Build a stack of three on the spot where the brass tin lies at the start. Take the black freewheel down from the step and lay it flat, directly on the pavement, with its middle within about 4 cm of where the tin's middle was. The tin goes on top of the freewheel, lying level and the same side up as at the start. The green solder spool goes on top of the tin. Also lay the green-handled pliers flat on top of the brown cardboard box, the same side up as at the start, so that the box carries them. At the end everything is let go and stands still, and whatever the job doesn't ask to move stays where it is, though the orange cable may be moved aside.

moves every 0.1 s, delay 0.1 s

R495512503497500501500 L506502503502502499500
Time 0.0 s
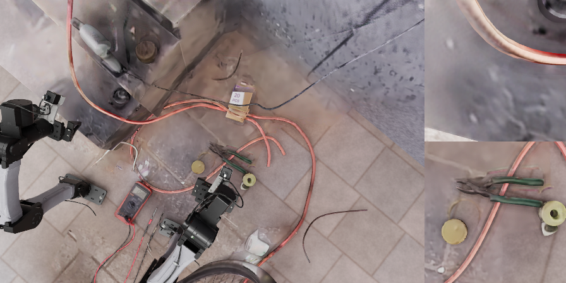C586 R507726229519588543591500458092 L377724287521588544591499459092

R491523506494500503500 L513504505504503498500
R487535509492501504500 L519505509507505497494
R487538511491502504500 L524501511510506495494
R490537512491503503500 L524496513512506494500
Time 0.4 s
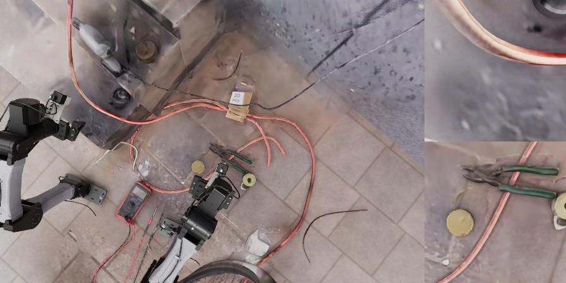C586 R501735230513593536592502461092 L381730288523588542589498455086

R492537513491504502500 L526493514514506493500
R492538513491504502500 L529493515514506492500
R491539512491504502500 L530494514514507492500
R490539513491504502494 L531493515514507491494
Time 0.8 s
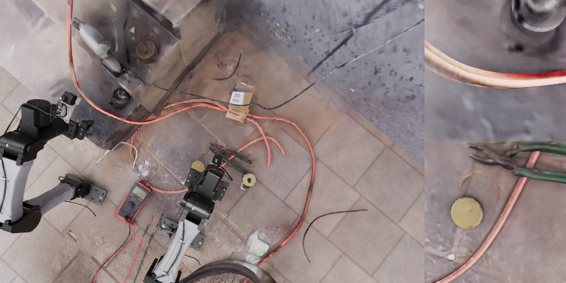C586 R497748234508596525592502461092 L387733291528584546586499449086

R490540513491504502494 L531492516515507490494
R490539512491504502500 L532490516514507489500
R489540511491504503500 L533489515514508489500
R489538511491504503500 L533488515514508488500
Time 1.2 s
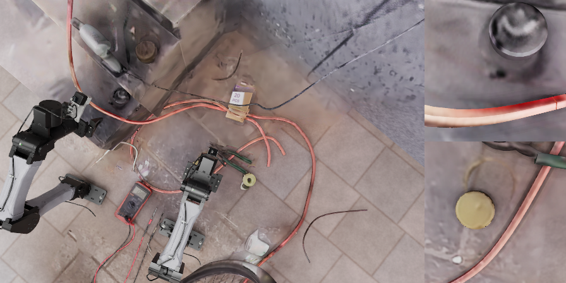C586 R492761238504599515592503460087 L395736294534579551582500443081

R490535509491503502500 L532488513513508488500
R492528507493503501500 L527486510512506489500
R494523504494503501500 L524484509511506490500
R495519503494503501500 L522483507510506490500
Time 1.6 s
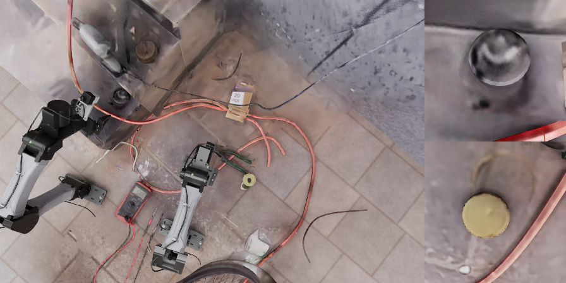C586 R489769241501600509591503460087 L400738297540575553580500440081

R495518502494503501500 L519485506509505491500
R494517500494502501500 L518486505508505492500
R495515499495502501500 L517486503507505493500
R495513498495501501500 L516486503506504493500
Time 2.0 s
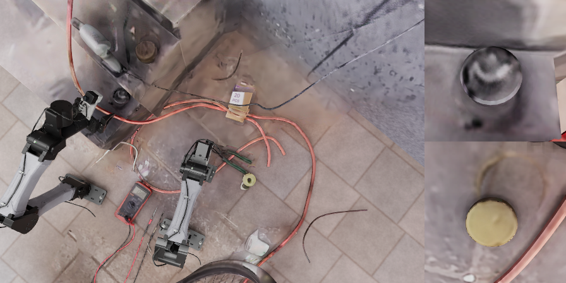C586 R488774243500600506591502458087 L403738299544571555578500438081

R495513497494501501500 L515487502506504493500
R495514497494501501500 L514490502505504493500
R495513497494501501500 L514490502505504493500
R496510496495502501500 L513489502504504494500
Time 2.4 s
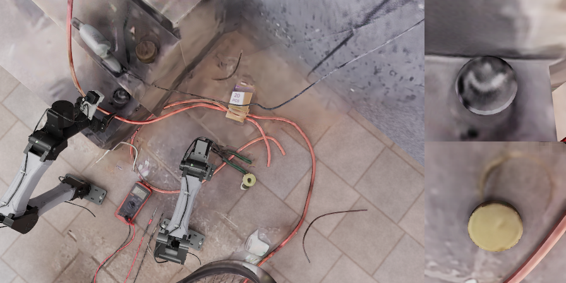C586 R487777243499600503591502459087 L405738299546569556577501437081

R497507495496502501500 L512487501504504494500
R497505494496501500500 L511488500504503495500
R497505494496501500500 L510488500504503495500
R497505494496501500500 L509489500503503495500
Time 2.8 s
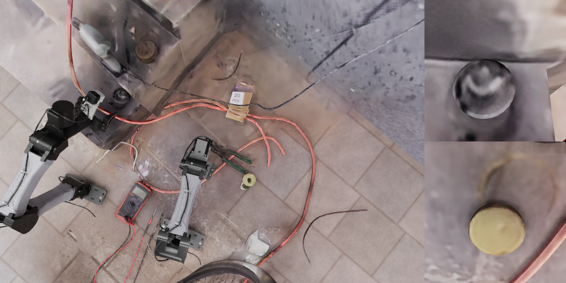C586 R486778244499600503591502458087 L406737299547568557577500436081

R497505493496501500500 L508489501503503495500
R498504494497501500500 L507490500503502496500
R500503495 L505492500502501497500
R500501497 L503494500
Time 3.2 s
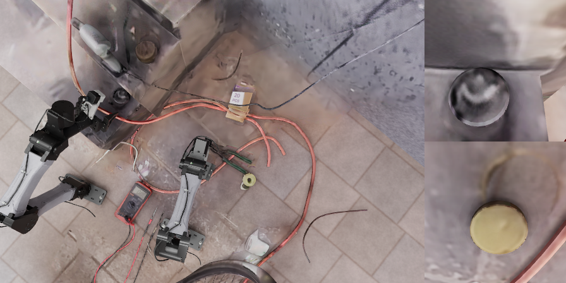C586 R486779243499600502590502457087 L407736300550566557576499435081

R501501498 L501496499
R501500498 L500496500
R501500498 L500497499
R500500498 L500497499
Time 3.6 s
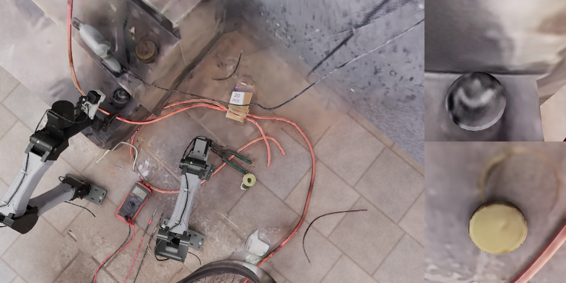C586 R486779243499600501590501457087 L408735300551565557575499434081

L500497500
L499497500
L499498500
L499498500
L499498500
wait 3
R500513499 L504509511
R500528499 L508520521
R500534501 L510526527
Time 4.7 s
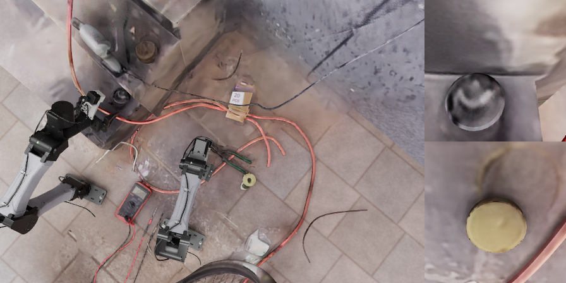C586 R485781241499600499590501457087 L408735300551564557575499434081

R502533509503500500500 L510534529
R504528514505500499500 L508536525
R505524516506500499500 L507533521
R504520514506500499500 L506530518
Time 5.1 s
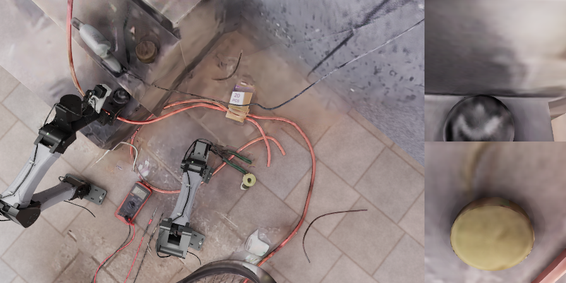C586 R485791239498600495590500457087 L412740307552563558575499434081

R504517514506500499500 L504527516
R504514513506500499500 L503527513
R504512512505500499500 L502528511
R504511511505500499500 L501528510497501501500
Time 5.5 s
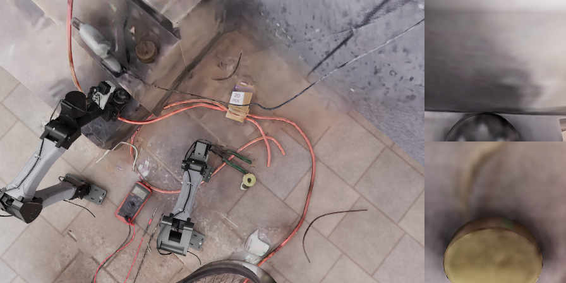C586 R485797239498600497590500457087 L414743311552562559575500434081

R503509510504500499500 L500527508497501502500
R503510509504500499500 L499527508497500502500
R503510509503500499500 L499527508497500502500
R503508509503500499500 L499526507496500502500
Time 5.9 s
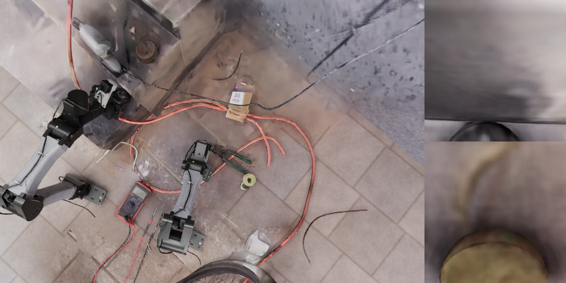C586 R485799240498600497590500457087 L415744313553561559575499434081

R503506509503500500500 L498525505496500502500
R503503509504500500500 L497523504496500502500
R503503508503500500500 L497522503497500502500
R503502508503500500500 L497522503496500502500
